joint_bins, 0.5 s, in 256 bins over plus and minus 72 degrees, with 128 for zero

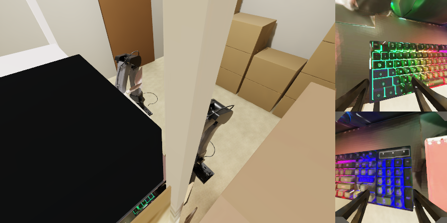R joints 31 85 36 -7 5 30, 292 -116 388, 51 22 -83, 4 -97 -23, 92. L joints -1 70 27 -11 11 -9, 285 248 398, 55 -20 -81, 1 -97 24, 90. Camera 362 493 1162, -44 -55 -71, -78 63 0

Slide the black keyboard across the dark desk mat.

136 114 118 124 132 135 255 127 104 117 115 127 127 247
